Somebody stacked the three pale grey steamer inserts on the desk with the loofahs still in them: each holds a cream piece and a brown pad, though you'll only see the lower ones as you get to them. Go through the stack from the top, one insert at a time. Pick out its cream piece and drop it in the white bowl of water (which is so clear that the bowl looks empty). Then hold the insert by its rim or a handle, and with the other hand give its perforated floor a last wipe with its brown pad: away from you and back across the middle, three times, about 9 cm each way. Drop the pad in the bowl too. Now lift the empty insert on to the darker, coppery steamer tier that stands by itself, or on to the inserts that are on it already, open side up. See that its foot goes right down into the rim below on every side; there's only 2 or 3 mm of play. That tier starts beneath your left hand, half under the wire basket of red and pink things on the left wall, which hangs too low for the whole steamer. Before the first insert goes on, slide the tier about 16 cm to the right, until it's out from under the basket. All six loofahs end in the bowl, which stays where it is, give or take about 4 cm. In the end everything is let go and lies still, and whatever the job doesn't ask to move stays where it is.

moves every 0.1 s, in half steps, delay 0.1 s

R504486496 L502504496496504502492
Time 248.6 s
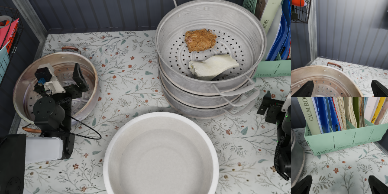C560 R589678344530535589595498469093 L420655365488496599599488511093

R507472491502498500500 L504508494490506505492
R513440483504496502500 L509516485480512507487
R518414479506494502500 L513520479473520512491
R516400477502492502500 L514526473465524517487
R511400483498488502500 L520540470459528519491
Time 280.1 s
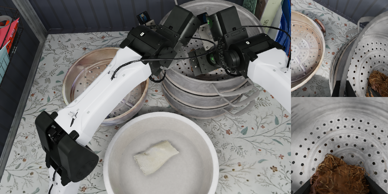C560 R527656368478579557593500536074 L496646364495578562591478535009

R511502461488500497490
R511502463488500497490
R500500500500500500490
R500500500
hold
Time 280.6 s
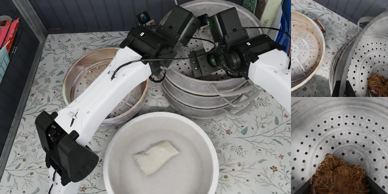C560 R528656367478580556593501536074 L496646364495578562591478535009

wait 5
R506486502
R510470501
R520444499
R530416498502500504490
R533376490507500510490
R543344483513500515490
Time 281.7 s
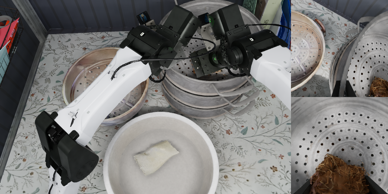C560 R530652364478583552593502536074 L496646364495578562591478535009

R537330453517500519490
R527322424522500522490
R504340389522498524490
R489366374522500524490
R468410362518498521490
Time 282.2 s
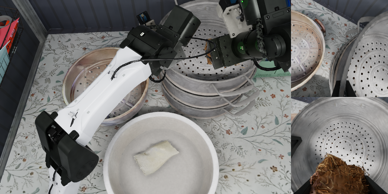C560 R535627349471576558593509535074 L496646364495578562591478535009

R454438363515498519490
R449464373515500515490
R447474384515504513490
R445494400517508509490
R442508414519510509490
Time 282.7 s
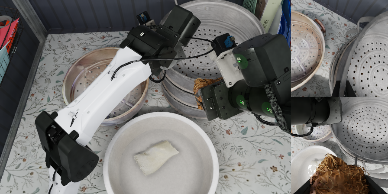C560 R522627317462575554589512545074 L496646364495578562591478535009

R447536432517512507490
R448550446516514505490
R451560463514516505490
R450566470515516507490
R452572477513516507490
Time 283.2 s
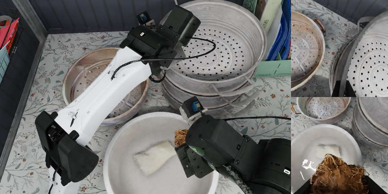C560 R512649297468580552588504548074 L496646364495578562591478535009

R450582480510514505490
R453572487508514505490
R455562493506514506490
R462530503509514509490
R467512508509512511490
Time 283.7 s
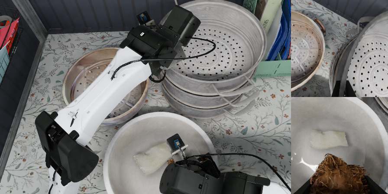C560 R507669289477584550589497546074 L496646364495578562591478535009

R475490514509510513520
R479478520509508513520
R481474519511508513517
R483474519511506511500
R485476519509506511500
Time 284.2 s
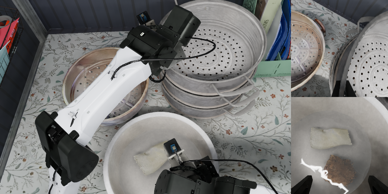C560 R505672288477583550590498544092 L496646364495578562591478535009

R485476517509504509500
R487478515509504509500 L498488498500500498492
R489482513507504508500 L496476498502500494492
R493484509504502506500 L496460498503500492492
R494488506 L496444496505502488492
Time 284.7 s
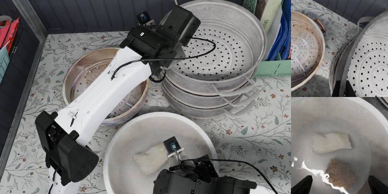C560 R504671290475581554591499542092 L496646364495578562591478535009

R496490502 L496436494505502486492
R496490500 L496432494507502487492
R498494500 L494434496509500489492
R500496500 L490440499510498493492
L488446499510498495492
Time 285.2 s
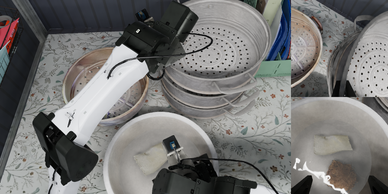C560 R503670290475580554591500542092 L498643363500580560590474534009

L486448499510496495492
L488452501510496495492
L488452501510496495492
L490454503510498495492
L490464503510498497492
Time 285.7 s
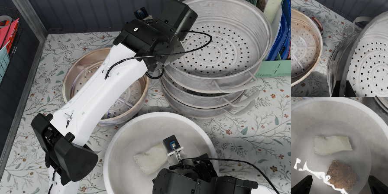C560 R503669290474580554591501542092 L497640363501579561590472534009

L490474501508498499492
L492478499506498500492
L492480499
L494482498
L496488498
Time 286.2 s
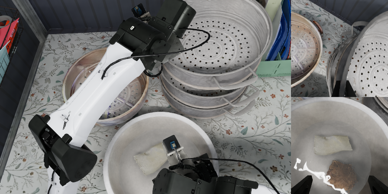C560 R503669290474580554591501542092 L496637363501578563589471534009

hold
L502506502
L502510502
L504510502
L493504490498498502492
L484498479
L461486457498490502492
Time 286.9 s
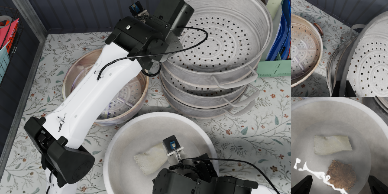C560 R503669290474580554591500542092 L495636363501577564589471534009

L441466440498484500492
L417452432504474496492
L401450429506468496492
L385464436508460495492
L380480451510456495492
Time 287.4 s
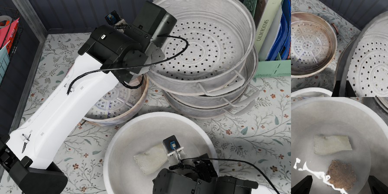C560 R503669290474580554591500542092 L480629349494577564584469545009

L377494465514450497492
L376500477518444499492
L379498489524442498492
L379494495528440498492
L374500499524444500492
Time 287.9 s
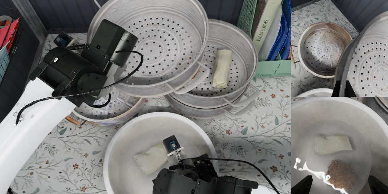C560 R503669290474580554591500543092 L458628341478573565568464564009

L368506500520448503492
L378530501507462508492
L392550500493474511492
L418576506481492511492
L439598510471504512492
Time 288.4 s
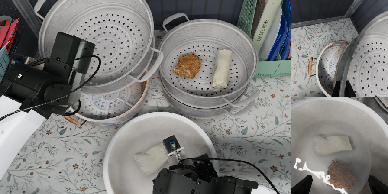C560 R503669290474580554590500543092 L430634339459570558547461579009

L467604514471512508492
L485596515472516506492
L499572520480514501492
L504556522486512501492
L508540522492508501492
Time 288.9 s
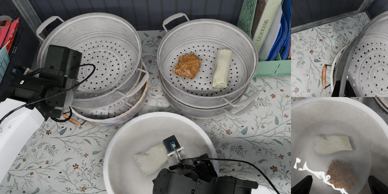C560 R503669290474580554590500543092 L424648338459576550552474582009

L505534518492506501492
L505530514490504503492
L505530512490504503492
L505530510490502503492
L505530510490502503492
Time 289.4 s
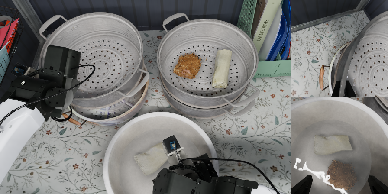C560 R503669290474580554590500543092 L424648340460576551553473581009

L504526506490502503492
L502518502492502501492
L500506498
hold
hold
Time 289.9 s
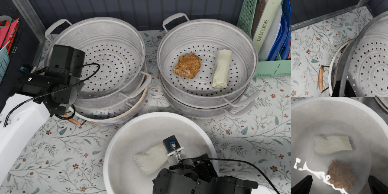C560 R503669290474580554590500543092 L425652341460578548554477581009

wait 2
R503490518498504498500 L498514498
R509480535498508496500 L498528498502500498492
R521460571496518494493 L496546500
R531450596491524491493 L498552502506500494492
R546448613487528485492 L500536506508500493492
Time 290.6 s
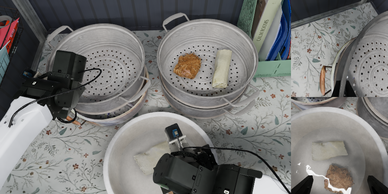C560 R505664298477580555593502536087 L424659340460579546553480582009

R557452616483528483500 L503520514512502493492
R566460609479528484494 L505508518514502495492
R572468607475528484500 L505508518514502495492
R576480603473528486494 L505510512512500497492
R578490605471526488500 L505512508508500497492
